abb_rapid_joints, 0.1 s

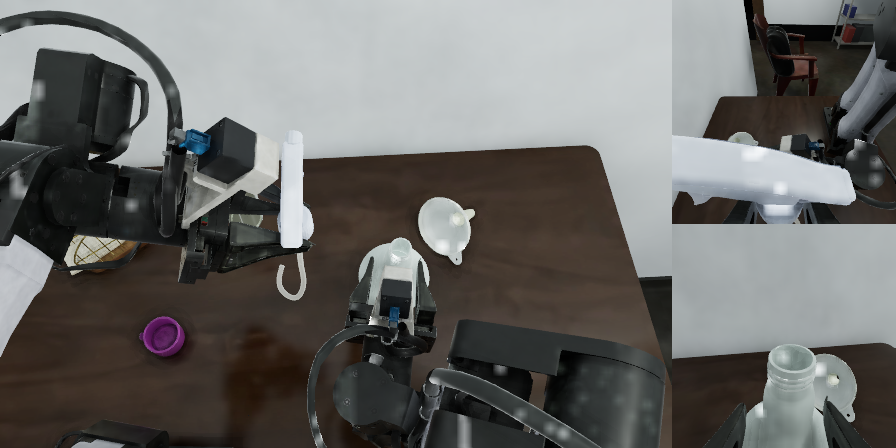R joints 71 105 10 79 79 13, 233 -61 109, 99 -13 -5, -13 -99 4, 52. L joints -9 67 68 -67 67 63, 195 43 311, 2 -93 -35, -100 -3 1, 29. Camera 3 1 720, 43 2 -90, 1 -100 -1
T_ROB_R: MoveAbsJ [71.0,104.8,10.4,79.3,78.7,12.6], vmax, fine, tool0;
T_ROB_R: g_MoveTo 52.2;
T_ROB_L: MoveAbsJ [-9.0,67.3,68.5,-66.5,67.1,62.7], vmax, fine, tool0;
T_ROB_L: g_MoveTo 29.4;

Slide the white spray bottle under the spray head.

T_ROB_R: MoveAbsJ [71.0,104.5,10.5,80.3,79.3,12.6], vmax, fine, tool0;
T_ROB_R: g_MoveTo 35.4;
T_ROB_L: g_MoveTo 19.0;
